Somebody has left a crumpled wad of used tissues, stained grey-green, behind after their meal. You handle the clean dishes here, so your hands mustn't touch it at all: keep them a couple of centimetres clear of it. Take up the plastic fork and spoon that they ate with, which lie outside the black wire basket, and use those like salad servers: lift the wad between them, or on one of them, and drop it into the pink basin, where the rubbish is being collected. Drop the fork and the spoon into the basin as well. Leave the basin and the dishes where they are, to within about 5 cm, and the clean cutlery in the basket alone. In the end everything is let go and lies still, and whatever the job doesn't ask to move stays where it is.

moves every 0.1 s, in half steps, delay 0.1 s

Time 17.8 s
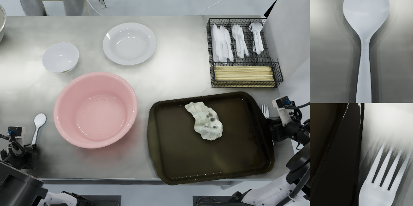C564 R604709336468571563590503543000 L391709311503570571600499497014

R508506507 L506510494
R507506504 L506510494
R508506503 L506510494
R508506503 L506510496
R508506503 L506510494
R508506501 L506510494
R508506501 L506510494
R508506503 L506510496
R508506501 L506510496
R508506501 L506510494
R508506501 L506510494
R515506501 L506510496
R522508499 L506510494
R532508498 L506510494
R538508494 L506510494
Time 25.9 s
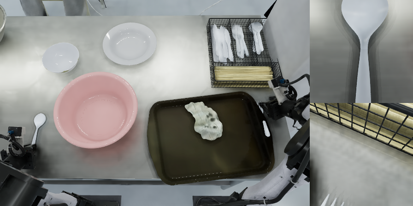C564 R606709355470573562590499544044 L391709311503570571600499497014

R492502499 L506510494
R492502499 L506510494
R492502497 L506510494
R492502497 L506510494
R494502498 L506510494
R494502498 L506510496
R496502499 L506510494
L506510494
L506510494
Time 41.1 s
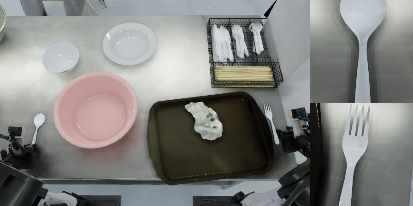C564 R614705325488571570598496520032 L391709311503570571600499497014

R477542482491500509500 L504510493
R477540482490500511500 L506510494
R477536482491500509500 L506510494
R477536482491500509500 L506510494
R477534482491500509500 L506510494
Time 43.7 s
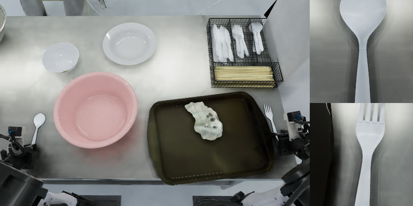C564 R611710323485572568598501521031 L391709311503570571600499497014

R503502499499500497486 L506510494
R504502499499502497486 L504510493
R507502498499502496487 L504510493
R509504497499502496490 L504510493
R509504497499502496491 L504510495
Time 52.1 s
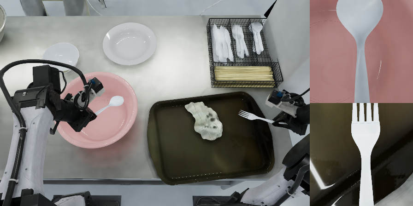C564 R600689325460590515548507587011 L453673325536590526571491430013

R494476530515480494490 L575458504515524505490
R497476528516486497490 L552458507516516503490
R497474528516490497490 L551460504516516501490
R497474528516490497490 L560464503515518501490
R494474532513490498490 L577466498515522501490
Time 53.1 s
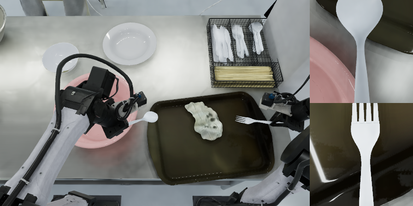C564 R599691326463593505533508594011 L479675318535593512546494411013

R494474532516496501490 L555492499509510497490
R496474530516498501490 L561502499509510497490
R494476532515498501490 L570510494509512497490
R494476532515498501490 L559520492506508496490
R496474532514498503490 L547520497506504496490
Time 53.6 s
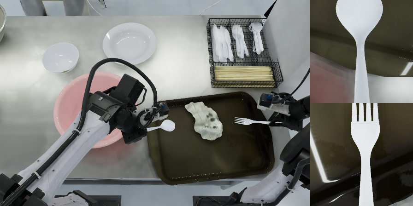C564 R598692326464593503530509595011 L492680314533594509535496406013

R496474530516500503490 L538518500506502494490
R496474530516500503490 L533510503506502494490
R496474530518500502490 L525504506507502492490
R496474530518500504490 L520502511508502490490
R496474530518500504490 L515500511508502490490
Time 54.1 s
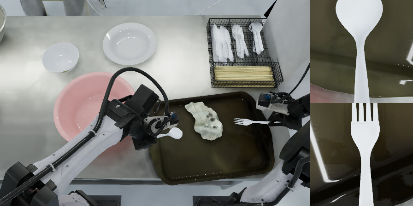C564 R597692326465593501528510596011 L498688311532594507531496405013

R496474530516502503490 L516496509508502490490
R496472530516502503490 L518494510508502488490
R493476527516502503490 L517494512508502488490
R492482518511502504490 L518494510506502487490
R494486513509502503490 L518490510506502489490
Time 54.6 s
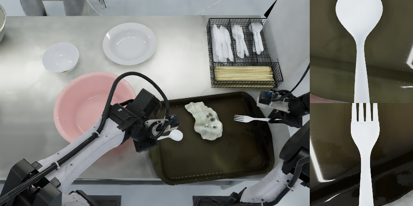C564 R597690328464593504527506596011 L498691311532594507531497405013

R499488510506502500490 L517484512506502489490
R500490506 L517478512508502488490
R501492503 L516476514508502488490
R502494501 L515476513508502488490
R503496499 L515474513508500488490
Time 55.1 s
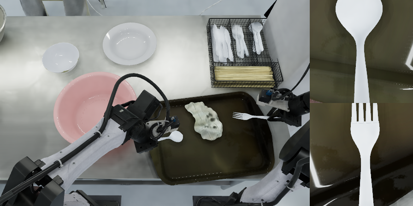C564 R597689330462592507528504596011 L499693311532594507530496405013

L513476511506500489490
L510478508505500491490
L508480509505500491490
L506484508504500493490
L504490506
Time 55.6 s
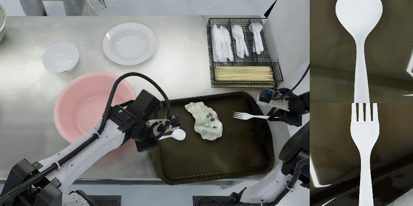C564 R597689330463593507528504596011 L501691311536593508530497405013

L503494503
L501496504
L501496504
L501496504
L501496504
L501496504
L501496504
L501496504
L501496503
hold
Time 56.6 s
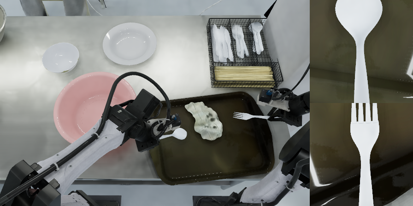C564 R597689330463593507528504596011 L501690312537592509529497404013

hold
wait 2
R489514501502502501490 L506510502499502504490
R480526502502506501490 L512520502496504505490
R475526494499506504490 L512522502496504505490
R466530487494502506490 L513534500496502507490
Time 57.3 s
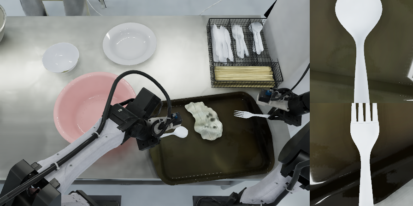C564 R597690331466593511530499596011 L502690313538592509529498404013

R467530485496502507490 L515536501495502509490
R467530485496500507490 L515538499494502511490
R471524486496500507490 L511534497494502511490
R472520489496500507490 L511528497497500508490
R470518488496500507490 L513524498497500508490
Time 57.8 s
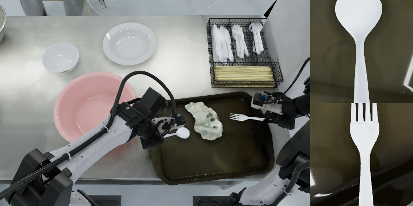C564 R595694330466594511531500595011 L504693314536593508528497404013

R468520487496498507490 L513528498496500507490
R472518489496498507490 L509528497495498509490
R470516488496500507490 L509526497496498507490
R470514488496500507490 L511522497496500505490
R472510489496500507490 L508520496496500505490
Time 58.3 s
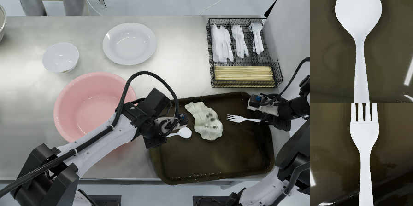C564 R592696329466594511531500595011 L506695315535593508528498404013

R478510490497500508490 L504520495496500507490
R482510492497500508490 L504518493496500505490
R482512492497498508490 L504518493496500505490
R482510490496498507490 L503520492496500507490
R482510490496498507490 L501520492496500507490
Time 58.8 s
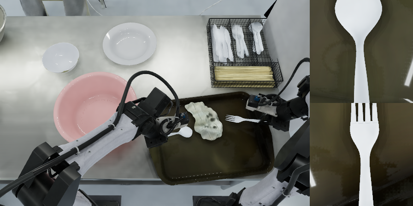C564 R591696329466594511531500595011 L507696315535593508528497404013

R485508493498498506490 L500516494498500506490
R491506497 L499508497
R492504497 L499506497
R496502499 L499504497
L499504497
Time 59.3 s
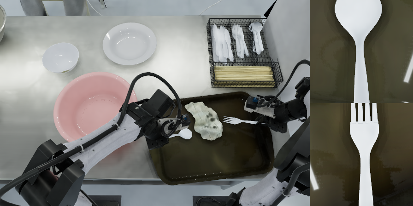C564 R589697328464593510531502595011 L507697315533594507528497404013

hold
hold
L499502497
L499502497
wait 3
R496502499 L508502501
R492502497 L517502506
R491500497 L528500511
R492498497 L538492519
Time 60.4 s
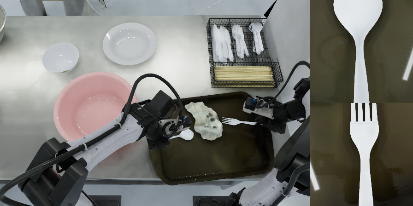C564 R588698327463593509530503595011 L509699314532595506527497404013

R496496499 L541490522
L539494522
L535496520
L535498520
L532500517501498496490
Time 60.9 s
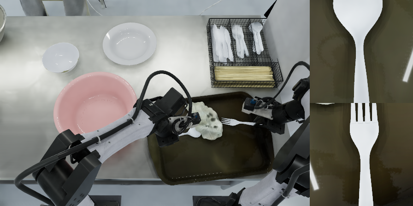C564 R588697327463593509530502595011 L516699317532595505527496404013

L530502516
L527502515502498494490
L527502515503498492490
L520500511503498492490
L518500508501498492490
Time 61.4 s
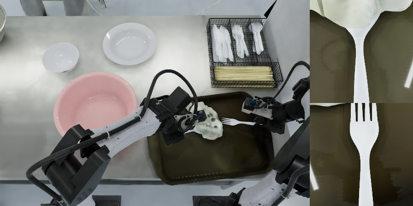C564 R587697327464593509530502595011 L521700320535593508527498404013

L517502506501498492490
L516504503498500493490
L515506501498500493490
L515506501499500491490
L509504497498500493490
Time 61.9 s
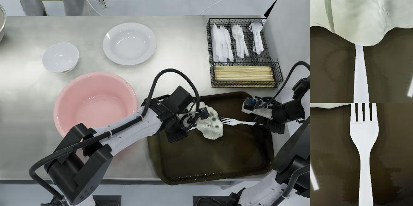C564 R587697327464593509530502595011 L524700322539591511528499404013

L501508490495500496490
L498510487494502498490
L497508489494502498490
L497508489
L497508489
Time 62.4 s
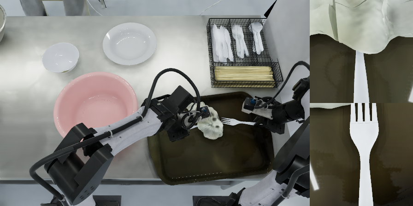C564 R587697327464593509530502595011 L526700323541590512528499404013

L499506491
L499502496
hold
hold
hold
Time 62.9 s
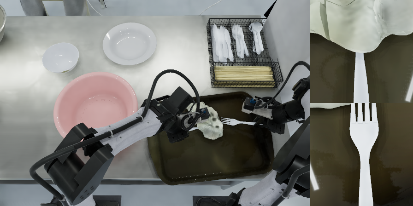C564 R587697327464593509530502595011 L526700322542590510528497404013

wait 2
R512492508503502499490 L496502501
R525484515506506496490 L494504498
R533466522509504492490 L492506497499498502490
R536450525511502491490 L491506497
R525440515509498492490 L489508496
R509438503506496496490 L485510495499498497490
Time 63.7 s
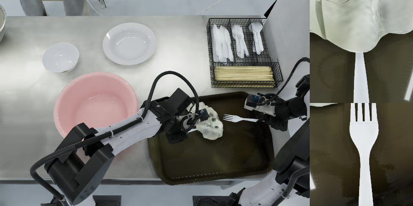C564 R589693329465593512531500595011 L525702321542590509528497404013

R482444492503492497490 L487508496500498494490
R461452483501488498490 L490504492501498492490
R466466489501490498490 L491498497
R458488480496494501490 L491500497499498496490
R446506467489496503490 L490502499502498494490
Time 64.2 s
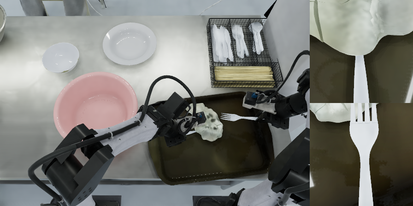C564 R584684326465593511526499597011 L524704320545589509527496404013

R454508468488498504490 L490500499
R463516477489504501490 L492500499502498494490
R468528481489508501490 L493500502503498492490
R473538485490510499490 L496498505503498491490
R485542493492512497490 L498494506503498491490
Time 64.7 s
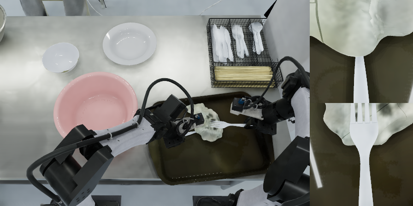C564 R574687321463593505524505597011 L525706319550586511527497404013

R500540500495512496490 L501488509505498491490
R506538502496510494490 L503484511504498493490
R512526508500506494490 L502478513504498493490
R513518513502504494490 L502472513506498494490
R514506515504502493490 L503462516506498494490
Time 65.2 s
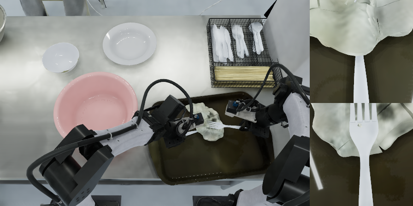C564 R573693323465593508530503595011 L526706320554583512526497403013

R515500513502502494490 L503454516508498494490
R513488513502502494490 L504444518508496494490
R514478515504502495490 L506436519508496494490
R513478511502500494490 L506444519508496494490
R509480503499500496490 L504452518506498496490
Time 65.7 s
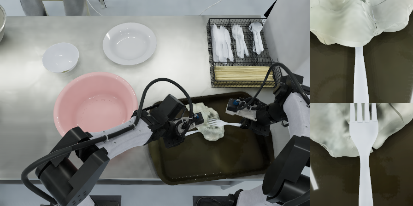C564 R574692324466593510530500595011 L525703319554583511526496403013

R506486496495500496490 L501462515505498497490
R506488500 L504460518506498496490
R510490508 L508458522508498494490
R511490510 L509458522509498492490
R511490510 L509458522509498492490
